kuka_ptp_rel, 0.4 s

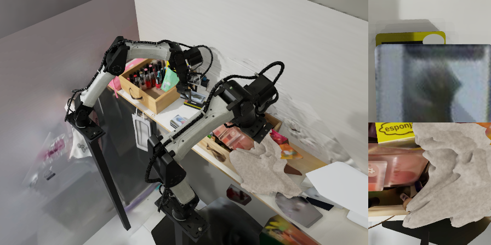R joints -14 76 97 -84 -6 -11, 269 -358 306, 47 -1 -88, -3 -100 0, 94. L joints -28 132 116 -59 15 45, 434 33 76, 10 -35 -93, -96 -27 0, 58. Camera -293 -592 1014, 47 44 -77, 68 -73 0

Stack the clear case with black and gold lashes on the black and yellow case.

L: PTP_REL {A1 0.06, A2 0.06, A3 -0.24, A4 0.09, A5 0.23, A6 0.38}
L: GRIP(45.4)
